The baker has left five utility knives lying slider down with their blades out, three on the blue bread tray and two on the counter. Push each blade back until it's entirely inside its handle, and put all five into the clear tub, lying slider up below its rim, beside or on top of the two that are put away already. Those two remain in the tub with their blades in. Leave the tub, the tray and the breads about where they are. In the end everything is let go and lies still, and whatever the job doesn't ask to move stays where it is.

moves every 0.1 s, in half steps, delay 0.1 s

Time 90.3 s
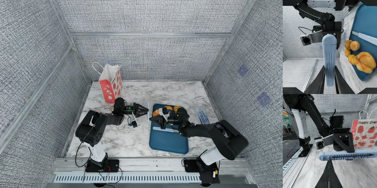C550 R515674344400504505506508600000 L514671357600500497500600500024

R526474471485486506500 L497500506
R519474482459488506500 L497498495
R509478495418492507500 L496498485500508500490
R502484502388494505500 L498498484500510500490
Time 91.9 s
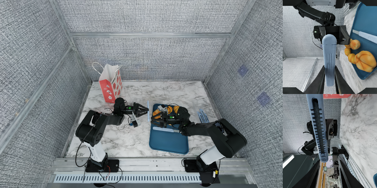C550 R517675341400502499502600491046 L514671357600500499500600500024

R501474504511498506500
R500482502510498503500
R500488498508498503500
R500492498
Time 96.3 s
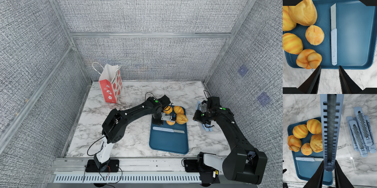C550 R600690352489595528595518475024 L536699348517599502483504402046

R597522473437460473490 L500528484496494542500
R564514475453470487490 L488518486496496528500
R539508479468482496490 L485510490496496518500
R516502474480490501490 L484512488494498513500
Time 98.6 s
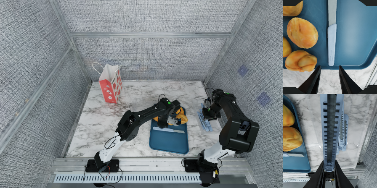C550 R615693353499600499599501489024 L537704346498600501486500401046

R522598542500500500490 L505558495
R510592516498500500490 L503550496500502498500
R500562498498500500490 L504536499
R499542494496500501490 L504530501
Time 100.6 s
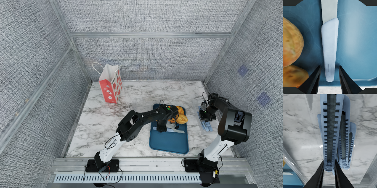C550 R618710358498600497599501488024 L536717345498600500485500401026

R500500500500500500506 L500500500500502500475
L500500498500500500478
L500500498498500500478
L500500500498500500478
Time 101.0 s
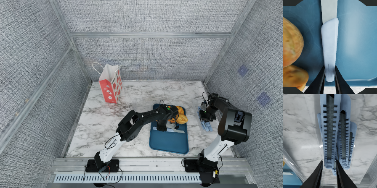C550 R617710358498600497599501488031 L536717345498600500485500401023

hold
R496480487494500501500 L489482492495500503490
R491460475490500503500 L480464485493500509490
R489412480491500505500 L493418489494494501490
R489366494499500504500 L512374498497490492490
R452350528525492510500 L537354507496456459490
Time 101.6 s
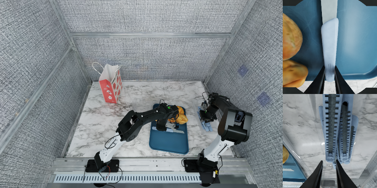C550 R617705356496600493599503488031 L535712344496600499486498401023

R409356546546482515500 L545354510490422430490
R370394547567476529500 L524370503477404418490
R351420552581474540500 L520368517473394405490
R354440546586472548500 L522368527470398399490
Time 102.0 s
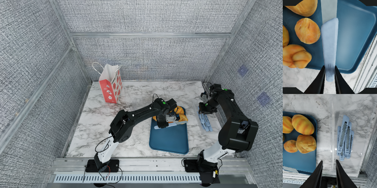C550 R601686362486597519599514502031 L536696343524597495523489403023

R357440553588470551500 L526372530464404396490
R358432559590462551500 L520378529458414397490
R355424556592456551500 L514376532456424395490
R356420551590448553500 L502378533456434397490
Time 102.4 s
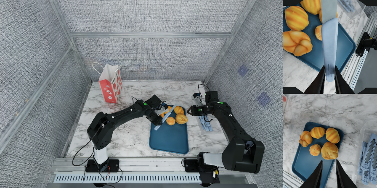C550 R581684364459579547591532526031 L532688344561579497555455430023

R356414545590444553500 L493376533458444397490
R357410541590436551500 L487378533460458399490
R356408532590432549500 L480380529461468402490
R357406526588426549500 L472386526464480408490
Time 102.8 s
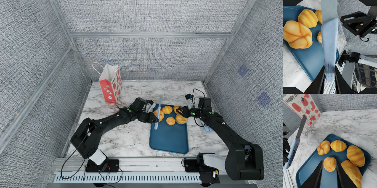C550 R563682367433552553574538556031 L527684346584555502551423462023

R358414519586422546500 L465388519468490413490
R361416511585416544500 L460388515473500419490
R365418499585412540500 L454394510478510426490
R379422499576420535500 L458412508482514441490
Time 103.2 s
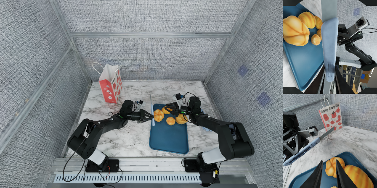C550 R539681372406519529533529590031 L519678350598520504520402493023

R392424505569430530500 L459432504486518456490
R423438505554450522500 L469444502496514469490
R447458505537468513500 L475454503505510480490
R474470498523482509500 L484462498510506487490
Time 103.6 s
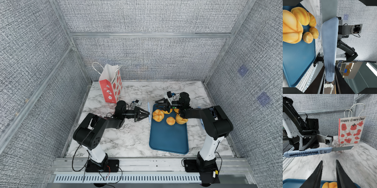C550 R524675375400504503503509600031 L514675353600505498505400506023

R486474498515490506500 L490466497512504489490
R492480499512494504500 L492472499513502492490
R494482501510496503500 L492476501513500494490
R494482503508498503500 L492476501513500494490
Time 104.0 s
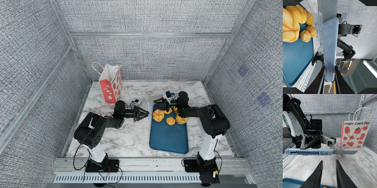C550 R523674374400502499499506600031 L514674352600503496503400507023

R494484503508498503500 L492476501513500494490
R494486503506500503500 L494478501511500495490
R496492501 L496484499508500497490
L498488500506500499490
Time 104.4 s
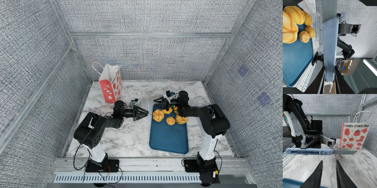C550 R523672375400501499499502600031 L513673352600501496501400504023

L498490500
L500490500
L500490500
L500494500
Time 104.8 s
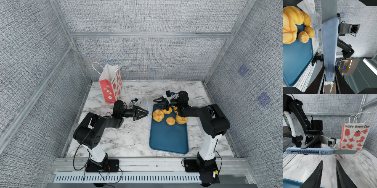C550 R522672374400501498498502600031 L513672352600501496501400502023

hold
hold
hold
hold
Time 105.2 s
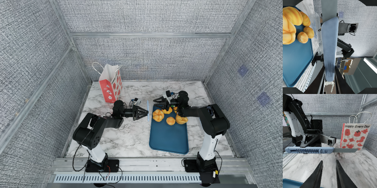C550 R522672374400501498498502600031 L513671352600501496501400501023

hold
hold
hold
hold
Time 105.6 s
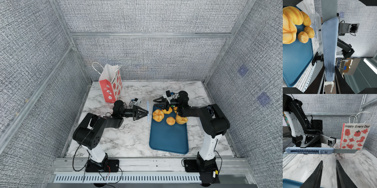C550 R522672374400501498498502600031 L513671352600501496501400501023

hold
R493502495500500500470
R483500490500500500470
R458500482498500500489
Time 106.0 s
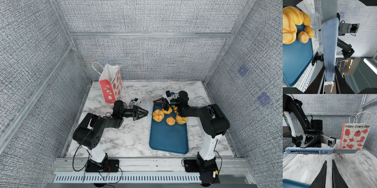C550 R521672374400501498498502600000 L513671352600501496501400502023

R441500478
R444500484
R458500496
R479500505
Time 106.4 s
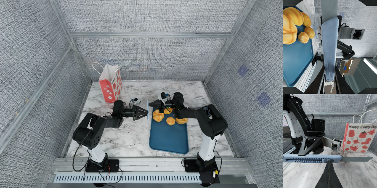C550 R513672371400501498498503600000 L512671353600501497501400502023

R486500502 L505498497
R486500498 L505498495
R488500496 L505498495
R488500488 L505498493
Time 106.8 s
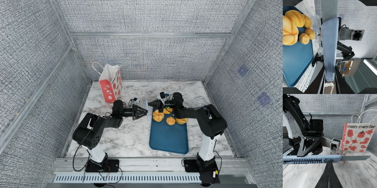C550 R513672372400501499499503600000 L512671354600501499501400502023

R489500480 L505498493
R491500466 L505498493
R493500449 L505498493
R494496426 L505498493
R493492408500492500500 L503494494
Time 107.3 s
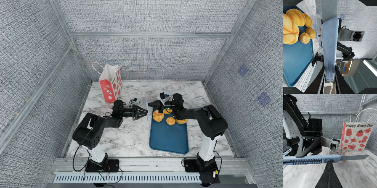C550 R513673371400501504504504600000 L512672353600502497502400503023

R489490391500486500500 L502494502505498497490
R490490385502484500500 L499494506505496497490
R490492384502484500500 L499496506504496499490
R490496384500484500500 L501498508504496499490
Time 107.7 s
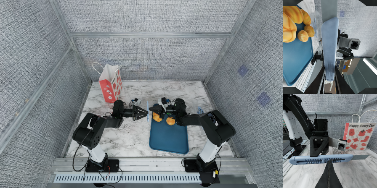C550 R514672358400501506506504600000 L513671351600501494501400502023

R491498392500484500500 L501500510502494498490
R492498400500484500500 L500500512502492498490
R492500416500486500500 L500502514502490500490
R492502428500486500500 L500504516500490500490
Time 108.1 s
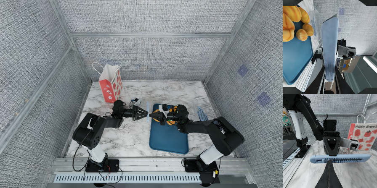C550 R514671348400501505505503600000 L512671350600500492501400501023

R494502445500486500500 L501504518500488500490
R494502457500486500500 L501504520498488500490
R499502462498486498500 L501504520498486500490
R504504460498486498500 L501504522498486500490
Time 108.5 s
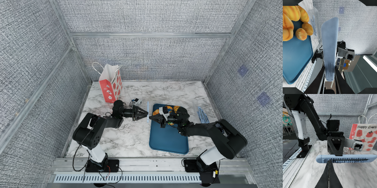C550 R514671345400501505505502600000 L512671350600500491500400500023

R517504462498486498500 L501506522498486502490
R529504464498486498500 L499506522496486501490
R528504470472486498500 L496506526496484501490
R523502477445488500500 L493508521496488501490
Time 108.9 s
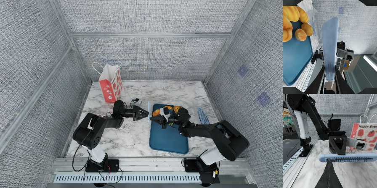C550 R516672342400502501501506600000 L514670351600500494500400500023

R514498490409492501500 L492508511496494501490
R508500499381496502500 L494508501
R505500507363498501540 L497508495
R504498513355498500540 L497508495
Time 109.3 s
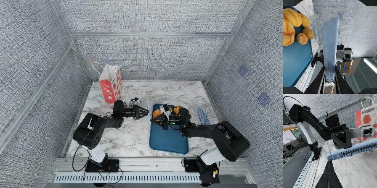C550 R516673340400502498499545589007 L514670353600500498500400500023

R506492515352500502531 L497508495
R506488517352500502507 L497508495
R506490513368500502500 L497508495
R506492513385500502500 L499508496
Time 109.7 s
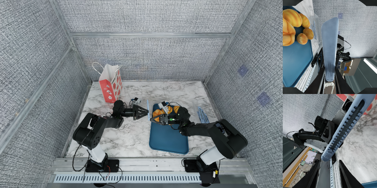C550 R516674342400501499501596529046 L513670353600500498500400500023

R507490509425500504500 L499508496
R507488507457498504500 L501506496
R507484505483498504500 L500506498
R508480503 L500506498
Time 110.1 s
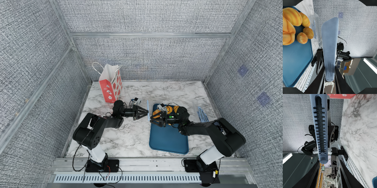C550 R516675342400502499502600496046 L513670352600500497500400500023

R508480503 L500506498
R508482503505500505500 L500504500
R506482503507500505500
R504484501508500503500
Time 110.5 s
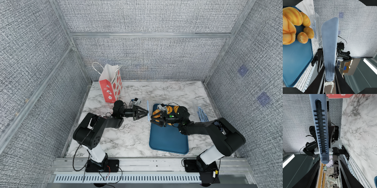C550 R516674342400501499501600493046 L513671352600500497501400501023

R502488498506500503500
R502492498
R500494498
hold
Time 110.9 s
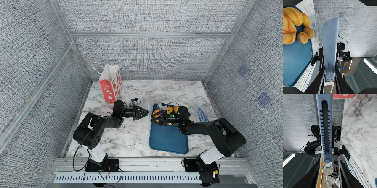C550 R516672342400500498500600495046 L513671352600500497501400501023

hold
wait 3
R486500502
R473500502502502498500
R464498501
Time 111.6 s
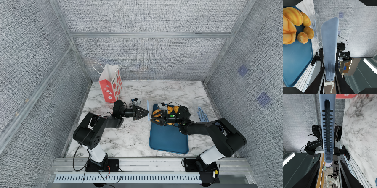C550 R516671342400499498499600497046 L513671352600500497501400501023

R459500502502500498500
R469506504
R479512507497500495500
R487520508495502495500
